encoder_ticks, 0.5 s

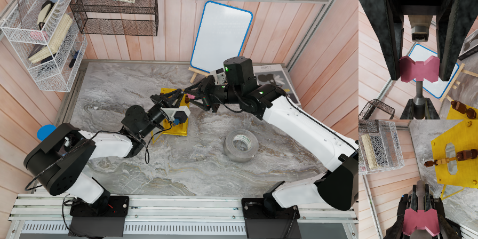R joints 35 80 72 -25 -26 75, 297 -5 291, 36 79 -50, -22 -44 -87, 35. L joints -37 86 29 68 7 59, 323 30 266, 70 -69 19, -23 -46 -86, 13. Camera -151 41 839, 54 -2 -84, 1 -100 2
2449,2955,2863,1764,1758,2897,35,1623,3027,2381,2823,2131,2723,13

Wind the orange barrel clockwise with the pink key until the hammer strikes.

2449,2954,2863,1768,1760,2894,0,1623,3022,2380,2821,2131,2724,26
